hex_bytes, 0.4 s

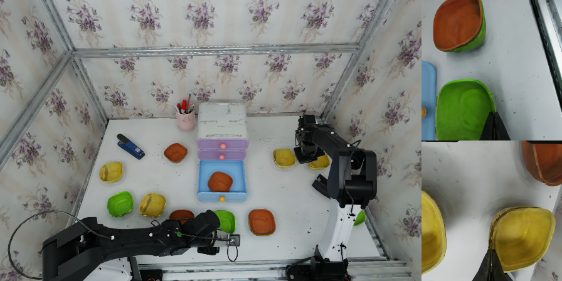R 422 823 571, 31 94 17, 94 -33 11, 2. L 37 831 256, 58 77 26, -7 36 -93, 3. Camera 877, 0 77 64, 100 0 0

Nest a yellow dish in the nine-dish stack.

76284A6DC8297377CFFFF8177ED805818819810FFF
